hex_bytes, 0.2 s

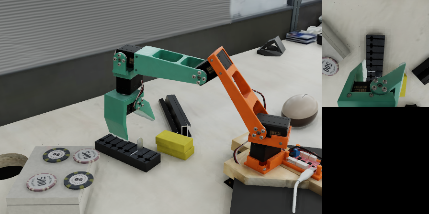R -59 300 569, -6 100 5, 59 0 81, 53. Camera 352, 0 42 91, 100 1 0

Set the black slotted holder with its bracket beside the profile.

80F7E385B7FB7E081A5E3
